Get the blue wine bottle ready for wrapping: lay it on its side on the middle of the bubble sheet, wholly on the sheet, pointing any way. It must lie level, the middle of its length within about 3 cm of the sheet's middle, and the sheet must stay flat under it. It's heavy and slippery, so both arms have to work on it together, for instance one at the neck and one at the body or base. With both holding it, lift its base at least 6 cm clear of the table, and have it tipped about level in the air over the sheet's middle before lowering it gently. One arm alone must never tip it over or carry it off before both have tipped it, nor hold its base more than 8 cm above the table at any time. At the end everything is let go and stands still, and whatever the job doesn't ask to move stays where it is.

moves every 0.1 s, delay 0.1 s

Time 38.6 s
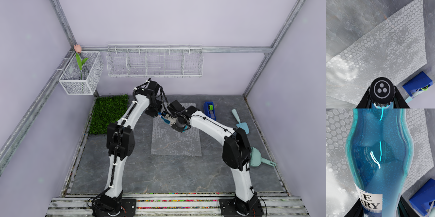C551 R528704382500591541546464581050 L497695395528593524548465581028

R521492507495497489490 L519507508495498487490
R520492505496498490490 L520505507496499488490
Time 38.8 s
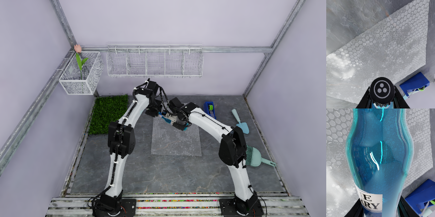C551 R529704384503593538542465583050 L497697397531593522544466583028

R519490505497499491490 L519502507497499488490
R517489506498498491490 L517501508497499488490
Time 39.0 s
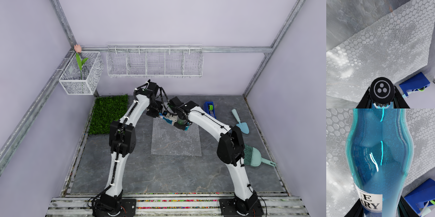C551 R532706384507594533539467586050 L499700397535592518541468585028

R516490506498499492490 L517501508498500489490
R516490506499499492490 L517500508498500489490
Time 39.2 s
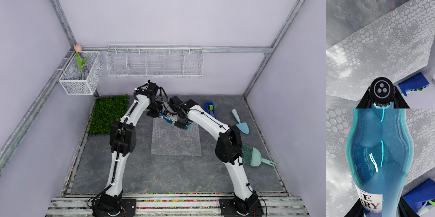C551 R533706385509595531538468587050 L500702397537591516539469587028

R515489505499499492490 L517499507498500489490
R515488504499499492490 L517499507499500490490
